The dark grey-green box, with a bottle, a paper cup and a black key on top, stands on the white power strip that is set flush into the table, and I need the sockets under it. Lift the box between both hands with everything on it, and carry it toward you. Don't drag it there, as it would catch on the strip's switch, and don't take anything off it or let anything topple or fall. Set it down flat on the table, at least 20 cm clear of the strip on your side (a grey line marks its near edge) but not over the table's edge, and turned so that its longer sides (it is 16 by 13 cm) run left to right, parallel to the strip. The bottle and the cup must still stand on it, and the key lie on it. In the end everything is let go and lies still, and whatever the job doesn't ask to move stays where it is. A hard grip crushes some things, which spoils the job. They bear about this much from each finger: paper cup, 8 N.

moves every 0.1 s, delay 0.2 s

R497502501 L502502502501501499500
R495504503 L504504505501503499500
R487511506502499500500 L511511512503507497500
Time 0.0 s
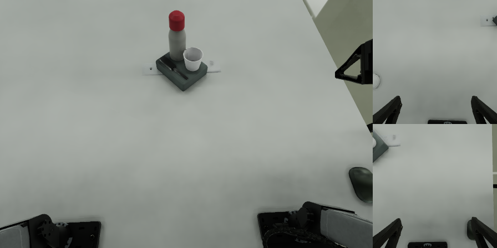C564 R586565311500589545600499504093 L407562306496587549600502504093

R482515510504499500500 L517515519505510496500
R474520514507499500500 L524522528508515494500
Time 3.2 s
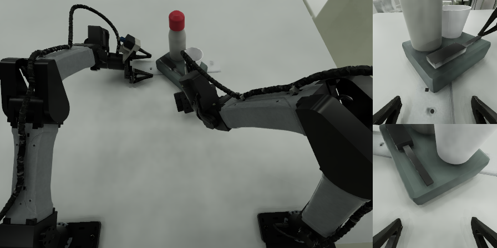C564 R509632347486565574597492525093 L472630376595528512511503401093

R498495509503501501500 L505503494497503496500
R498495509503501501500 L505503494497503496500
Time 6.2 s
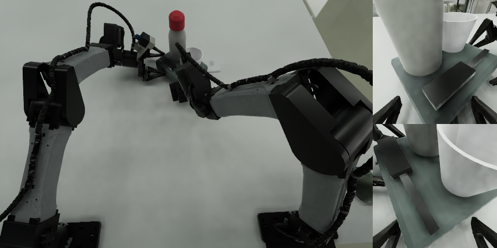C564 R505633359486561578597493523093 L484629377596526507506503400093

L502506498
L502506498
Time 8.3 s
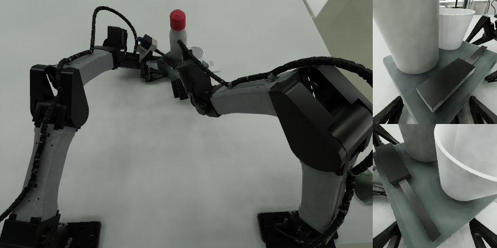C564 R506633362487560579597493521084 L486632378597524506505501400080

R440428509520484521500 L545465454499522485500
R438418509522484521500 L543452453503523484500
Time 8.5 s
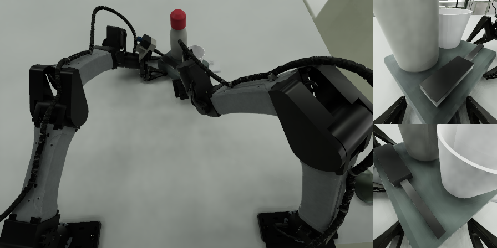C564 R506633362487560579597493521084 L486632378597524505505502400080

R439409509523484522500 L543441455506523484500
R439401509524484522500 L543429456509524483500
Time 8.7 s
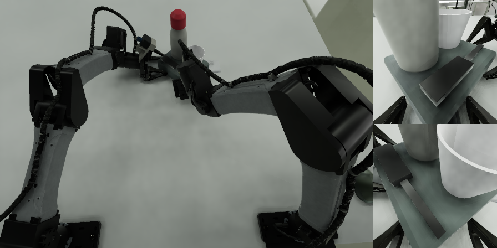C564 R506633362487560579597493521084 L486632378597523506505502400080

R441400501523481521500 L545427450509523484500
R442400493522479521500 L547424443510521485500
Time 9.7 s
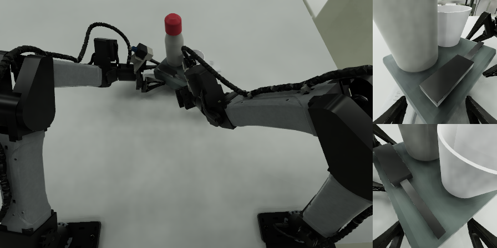C564 R507627346474562574592492538084 L484627359594528520521501402079

R441409459526462525500 L551438415517513490500
R441410456526461525500 L551438415518512490500
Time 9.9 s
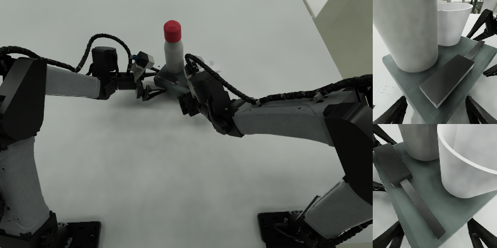C564 R509627341469562572589493545084 L485627351591531527528501404079

R442412454525460525500 L550437416518511489500
R443415451524459525500 L549436418518511488500
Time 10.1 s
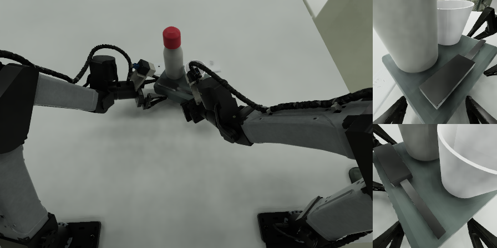C564 R510627335464562570586493551084 L485626343588533534535501406079

R444418449522458524500 L549433421518510487500
R444421448521458524500 L548431423519509486500
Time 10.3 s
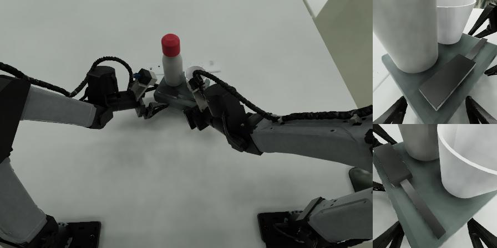C564 R511626328459563566581493558084 L486626335584536541543502410079

R445424447520458524500 L547429427519508484500
R447428445519458524500 L547427430519508483500
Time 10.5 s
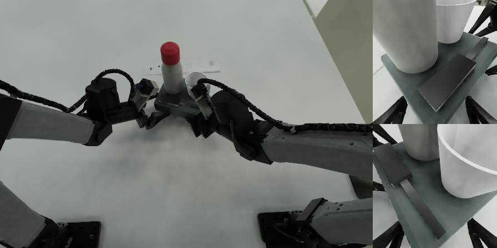C564 R513626322454563563577492564084 L487625327579539547550502414079

R448431444518459523500 L548426434517508481500
R449433444517459523500 L548423438517507479500
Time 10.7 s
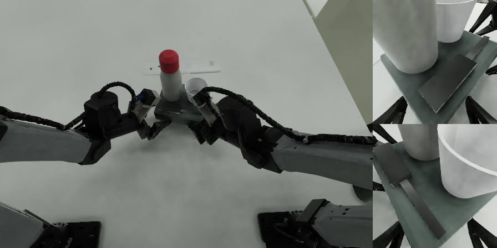C564 R514625316449563559571492570084 L487625319574541553557503418079

R450434445516459523500 L548422442516507477500
R451437446514460524500 L548422445514507475500
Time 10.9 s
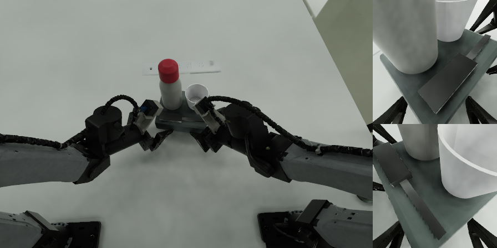C564 R515625311446563556566491574084 L488625311569543558563504422079

R451438447513461524500 L548422450513507474500
R451440448513461524500 L549422453511508472500
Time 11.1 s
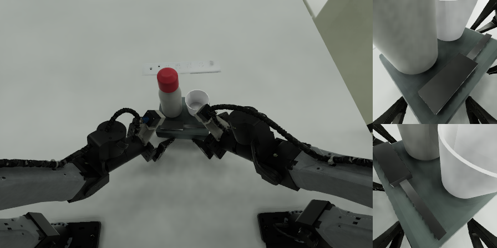C564 R516625306443563552561491579084 L489624305564544563568505427079

R451441452513463525500 L550422457511509471500
R451441455513464526500 L551422461511510469500
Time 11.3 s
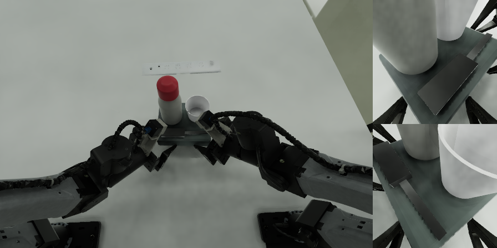C564 R516625302441564549557491582084 L490624299560546566572505431079

R450442459513465527500 L552424466511513468500
R449442464514467527500 L554426470511515466500
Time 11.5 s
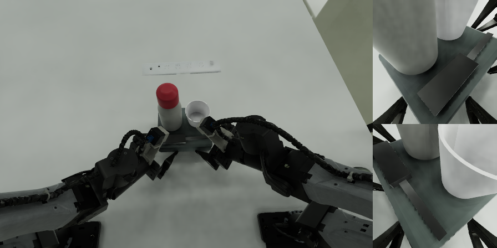C564 R517625299439564546553491584084 L490625295556547568575506434079

R448445469513469527500 L555426476512518466500
R448449473513471527500 L556427481514520466500
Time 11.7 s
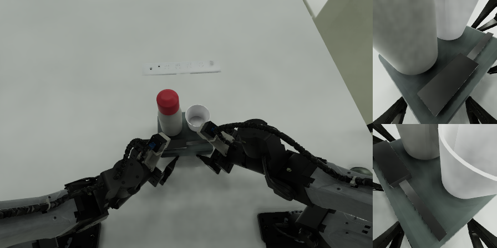C564 R517626297438564544551491585084 L491626292554547570577506436079

R447450476513471527500 L555428484514521466500
R446450477513471528500 L554428485514521466500
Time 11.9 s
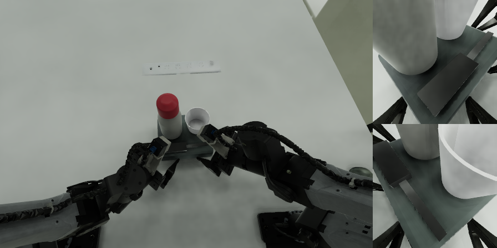C564 R517628296438565543551491586084 L491628291554548569577506436079

R448451475511472527500 L554430484513521467500
R450452474510472526500 L553434483511521468500
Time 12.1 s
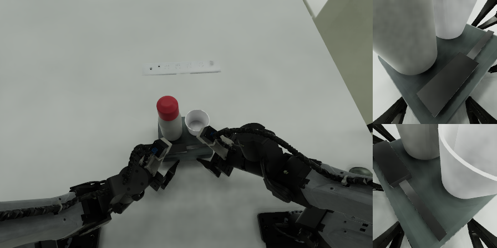C564 R517630295438566543550492586084 L491630291553549569577506436079

R456461474507474522500 L548446483508520473500
R462470473503477519500 L542457483505518477500
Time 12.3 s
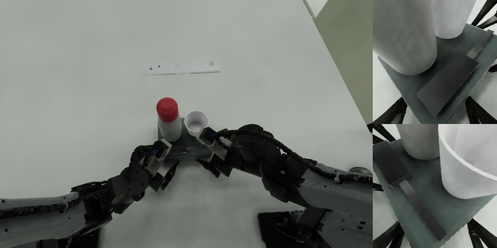C564 R517631295438565543550492586084 L491632290553550569577506436079

R475484477500483513504 L527473487503513484508
R487497480497490507500 L512489490500507492508
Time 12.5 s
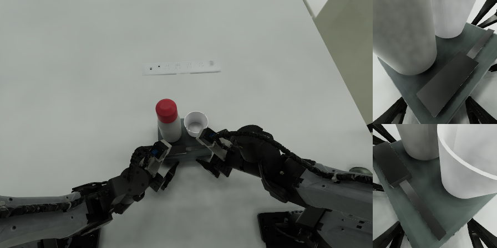C564 R517632295437565543550492586084 L491632290553549569577506436079

R492497484497493505506 L505491493500504494508
R497497489497496503500 L497494498500500497500
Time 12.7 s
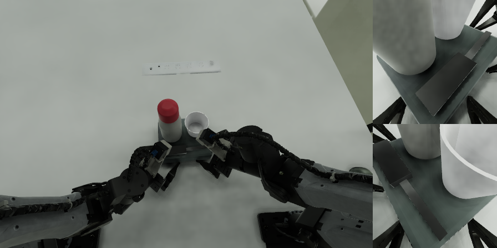C564 R517633295437566542550492587087 L491632290555548568576505435087

R504500489497498502505 L491496496500499499506
R512504490496501500500 L486498495500498500500
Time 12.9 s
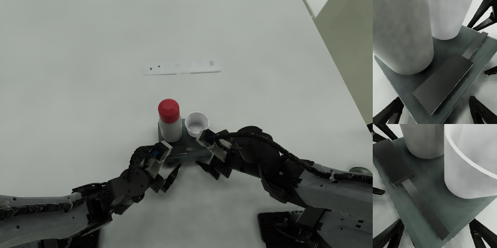C564 R517633295437565541549493587090 L492632289555549568576505435089

R521502485496501499500 L479495487500497501500
R530502479495501497500 L475492480499497501500
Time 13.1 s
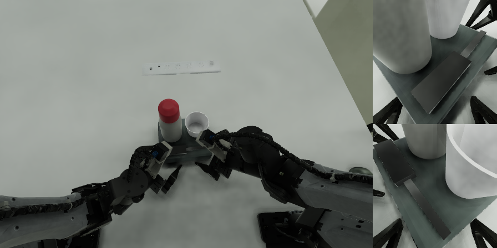C564 R517632294436565541549493587093 L491632289556550567575505434093

R533496476494500495500 L473487476498497502500
R532492476494499494500 L470488478497495503500
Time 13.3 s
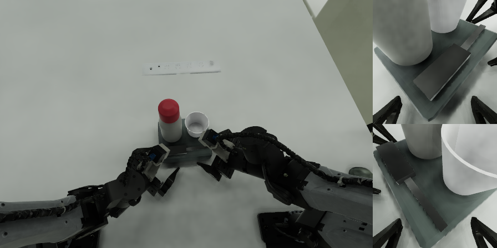C564 R520630293436564543551493586093 L489631285556551565574504433093

R524501478493498493500 L473498486497495505500
R515510481492497493500 L475509494497494507500
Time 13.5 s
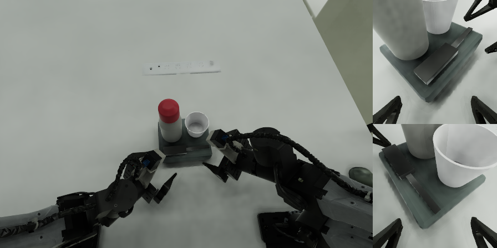C564 R524626292436563545552492585093 L488626281559549565574502432093

R508513485492497494500 L478516499497494508500
R505509489494498497500 L483511500499495505500
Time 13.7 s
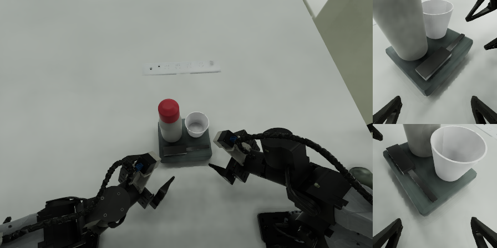C564 R526625290438565544551491586093 L485625279557551565574502433093

R503505492496498498500 L488505501500496502500
R501501494 L490501502501496500500
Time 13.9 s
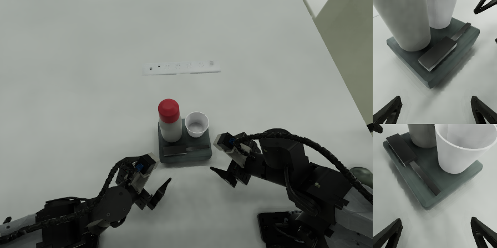C564 R527628289440569540550493586093 L484628279554554564575504434093

R501500495 L491500503502497499500
R501500496 L492499503502497499500
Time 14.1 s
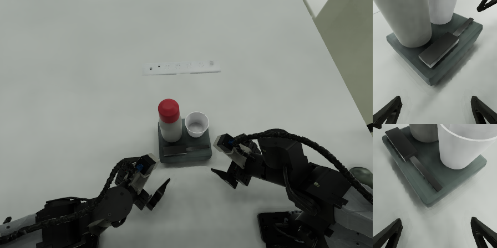C564 R528628289440569540550493586093 L483628279554555564575504434093

R500499496 L492499503502497499500
R500499496 L494497503502497498500
